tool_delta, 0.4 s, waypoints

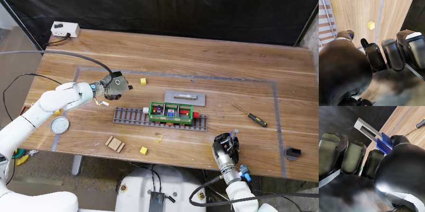R 291 974 333, 54 42 73, 81 -4 -58, 20, tips 37 -142 241, 38 -170 241, 32 -137 144, 51 -142 133, 63 -144 118. L -161 976 536, -5 95 31, 70 -19 69, 19, tips -40 150 233, -40 178 233, -17 148 143, 1 156 132, 19 161 122. Camera 1135, 0 90 44, 100 0 0

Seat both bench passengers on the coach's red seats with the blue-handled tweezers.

R488501506500499500502t500500500i500501500 L500500500500500500503t500501500i500500500
